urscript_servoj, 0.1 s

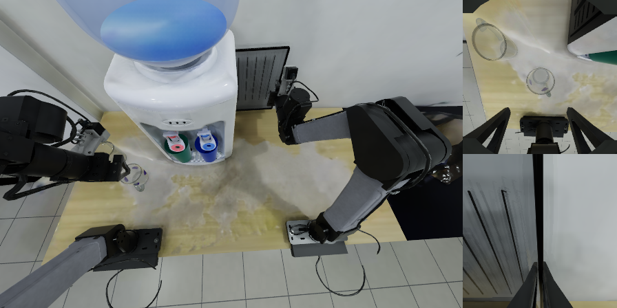R joints 13 115 53 64 14 -4, 530 -226 177, 100 -2 1, -2 -100 6, 8. L joints 4 62 57 -74 1 4, 191 327 160, 19 2 -98, 0 -100 -2, 91. Camera 48 -3 563, 42 -5 -91, -5 -100 3
servoj([0.2294, 2.0085, 0.9216, 1.1097, 0.2476, -0.0748]) # right
rq_move(233) # right
servoj([0.0699, 1.0804, 1.0027, -1.2930, 0.0111, 0.0750]) # left
rq_move(3) # left

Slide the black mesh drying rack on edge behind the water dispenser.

servoj([0.3207, 2.1107, 0.9710, 1.1659, 0.3741, -0.0497]) # right
rq_move(255) # right
rq_move(1) # left
